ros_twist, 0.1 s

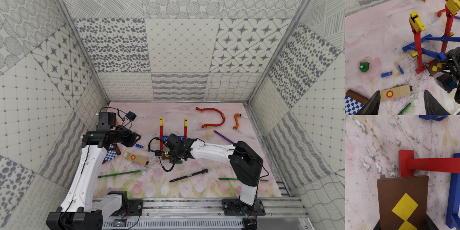R 254 51 53, 29 27 -92, 95 -1 30, 46. L 276 245 247, 53 -39 -75, -53 -85 7, 61. Camera -118 57 881, 64 -1 -77, 0 -100 0

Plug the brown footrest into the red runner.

right_twist: {linear: {x: 0.000, y: 0.000, z: 0.000}, angular: {x: 0.00, y: 0.00, z: 0.00}}
right_gripper: {position: 0.000}
left_twist: {linear: {x: 0.036, y: 0.089, z: -0.076}, angular: {x: 0.13, y: 0.25, z: 0.63}}
left_gripper: {position: 0.062}
